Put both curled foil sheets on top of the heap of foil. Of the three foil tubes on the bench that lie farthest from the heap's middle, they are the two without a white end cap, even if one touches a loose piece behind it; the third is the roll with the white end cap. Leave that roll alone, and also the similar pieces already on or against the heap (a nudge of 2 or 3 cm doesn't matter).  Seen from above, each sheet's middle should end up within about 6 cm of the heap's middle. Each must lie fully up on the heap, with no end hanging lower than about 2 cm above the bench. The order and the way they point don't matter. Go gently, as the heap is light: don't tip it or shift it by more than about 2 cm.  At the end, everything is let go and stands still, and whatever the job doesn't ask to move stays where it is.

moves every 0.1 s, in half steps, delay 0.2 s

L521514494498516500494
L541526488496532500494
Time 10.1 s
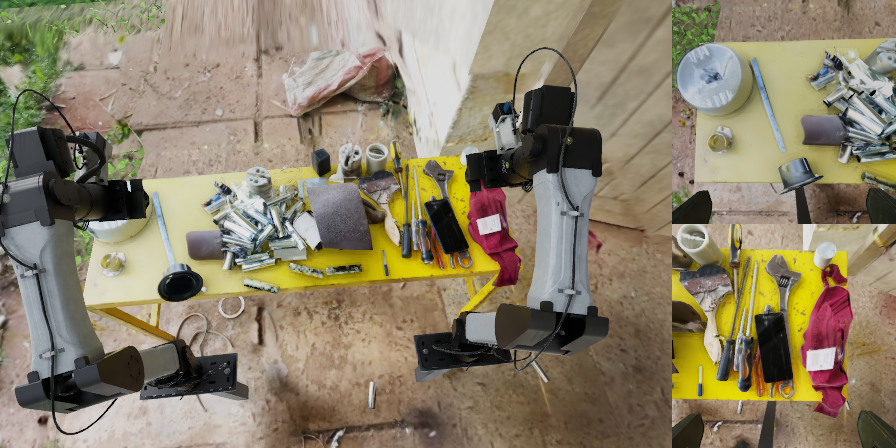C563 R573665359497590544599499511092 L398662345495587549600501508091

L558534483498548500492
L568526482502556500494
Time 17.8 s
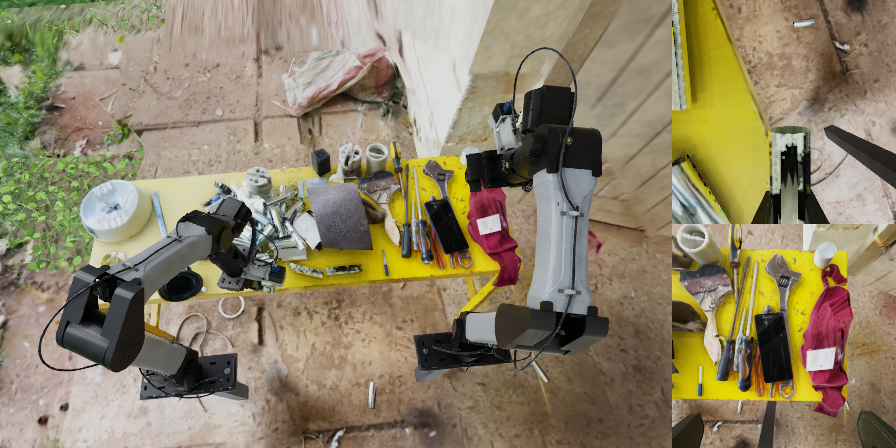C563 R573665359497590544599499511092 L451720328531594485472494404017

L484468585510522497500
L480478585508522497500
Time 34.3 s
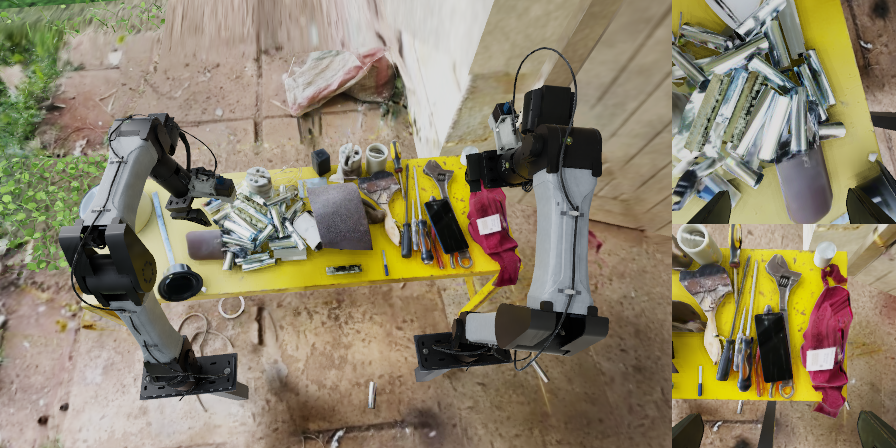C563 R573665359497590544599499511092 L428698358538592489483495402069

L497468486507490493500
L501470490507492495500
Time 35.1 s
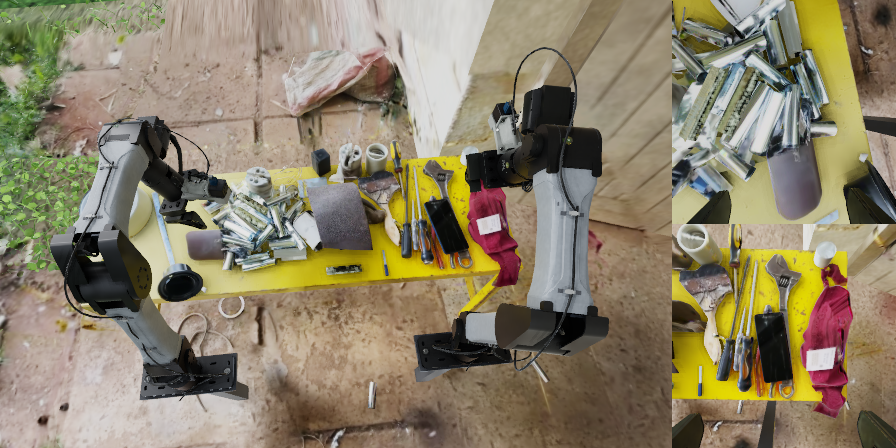C563 R573665359497590544599499511092 L427697356540591491487496401069

L502488500
L502496500
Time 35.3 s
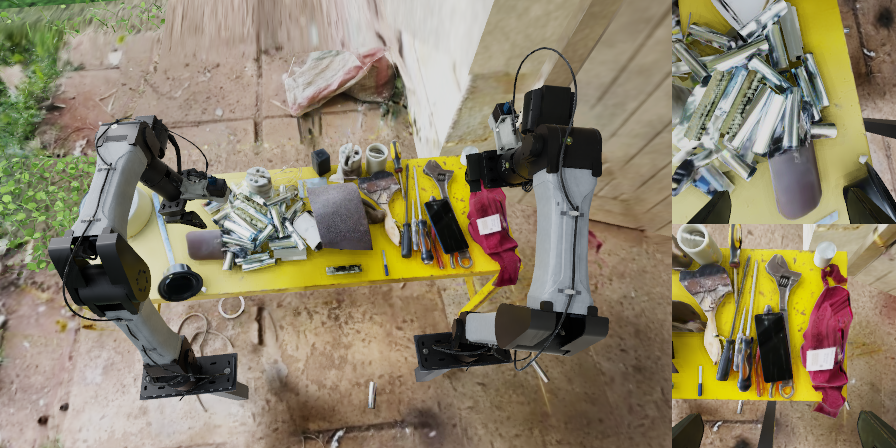C563 R573665359497590544599499511092 L427695356541591494488499401069

hold
hold
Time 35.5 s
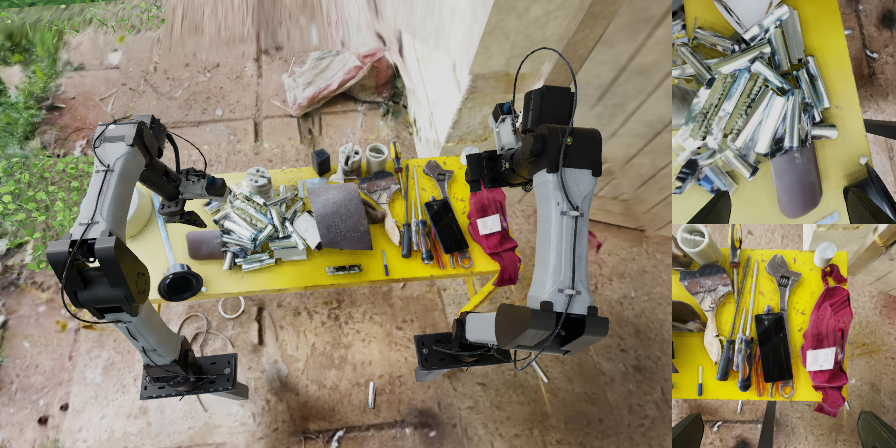C563 R573665359497590544599499511092 L427694356542591494488499401069

hold
hold
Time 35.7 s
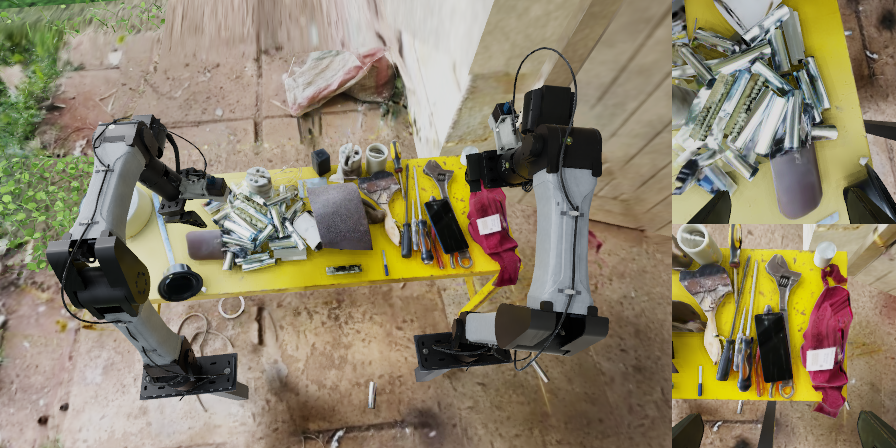C563 R573665359497590544599499511092 L427694356542591494488499401069

hold
hold
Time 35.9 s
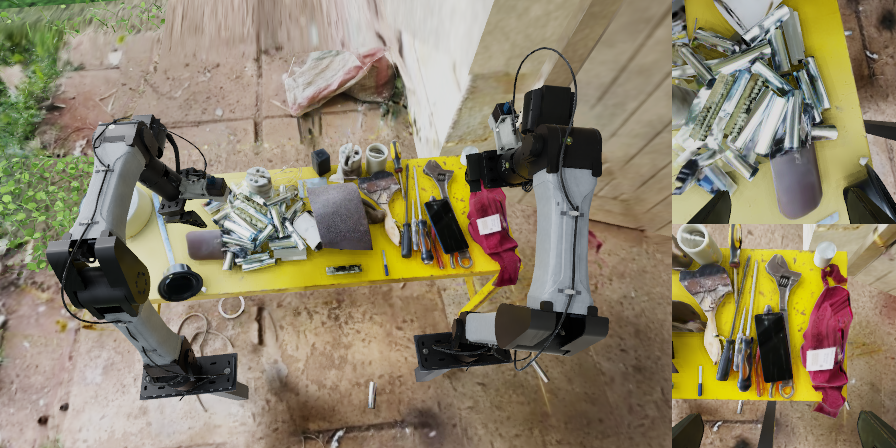C563 R573665359497590544599499511092 L427694356542591494488499401069

hold
hold
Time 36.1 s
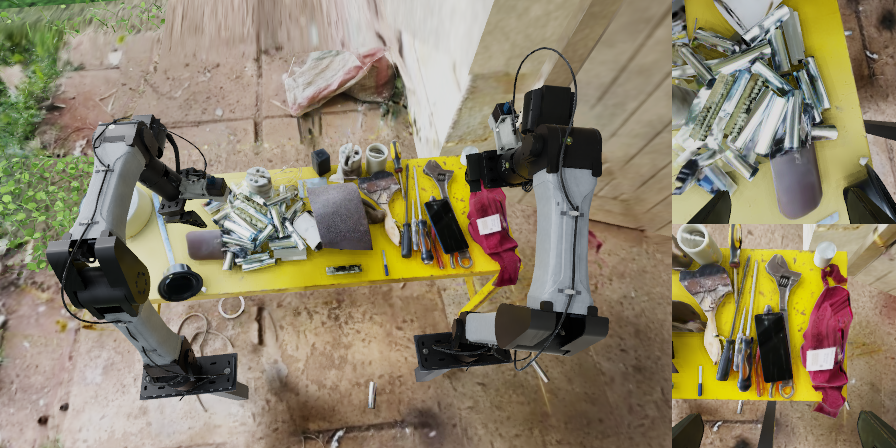C563 R573665359497590544599499511092 L427694356542591494488499401069

hold
hold
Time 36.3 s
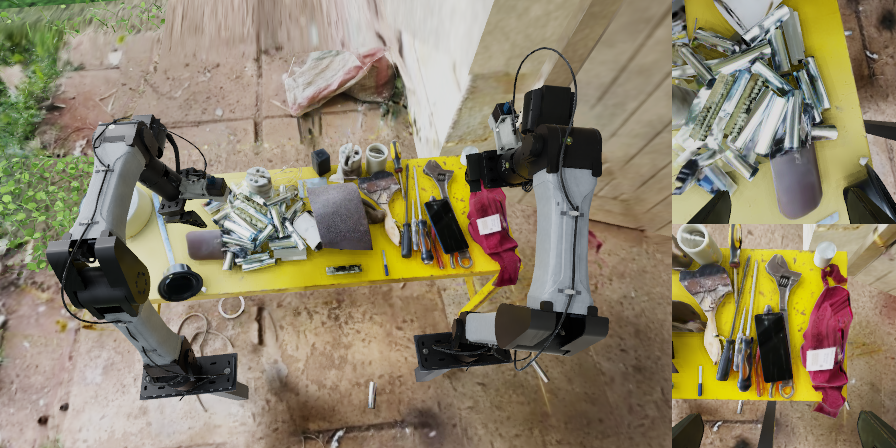C563 R573665359497590544599499511092 L427694356542591494488499401069

hold
hold
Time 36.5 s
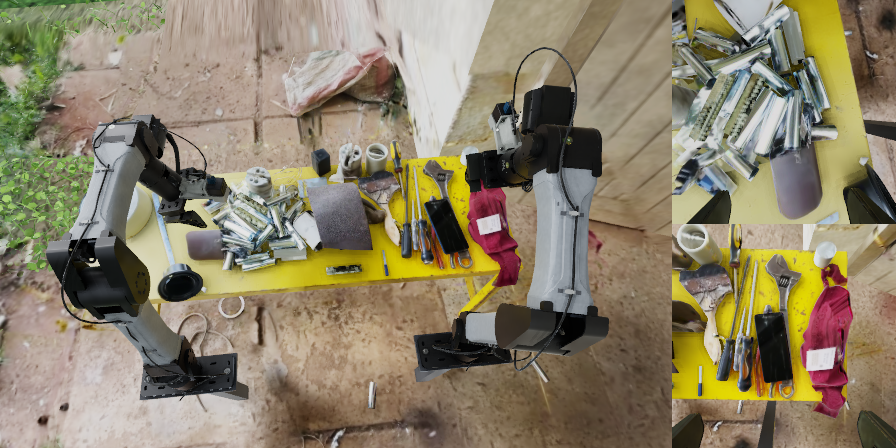C563 R573665359497590544599499511092 L427694356542591494488499401069

hold
hold
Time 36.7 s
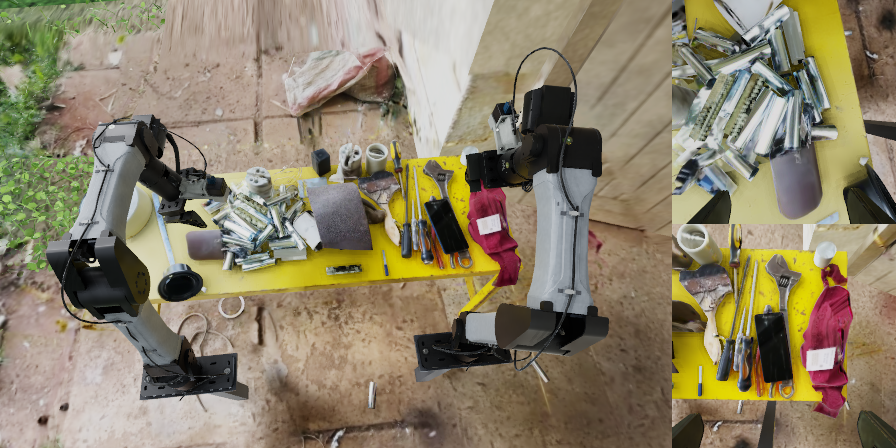C563 R573665359497590544599499511092 L427694356542591494488499401069

done
